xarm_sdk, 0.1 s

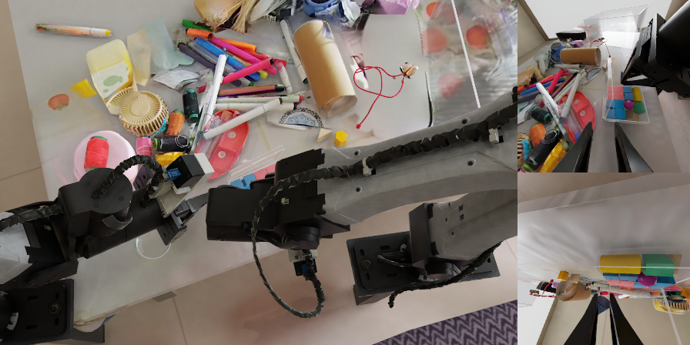R 132 -128 54, 58 -9 -81, -2 99 -12, 16. L 136 -11 76, 40 -81 -42, -91 -38 -14, 30. Camera -107 -52 700, 37 -5 -93, -14 -99 0
right.set_servo_cartesian([132.0, -127.9, 54.2, -171.3, 34.7, -173.6])
right.set_gripper_position(148)
left.set_servo_cartesian([135.8, -11.4, 75.8, -161.2, -63.7, -84.5])
left.set_gripper_position(276)

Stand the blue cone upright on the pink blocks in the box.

right.set_servo_cartesian([132.1, -113.9, 57.2, -174.3, 35.1, -174.3])
right.set_gripper_position(128)
left.set_servo_cartesian([135.8, -11.5, 75.8, -161.1, -63.7, -84.6])
left.set_gripper_position(274)
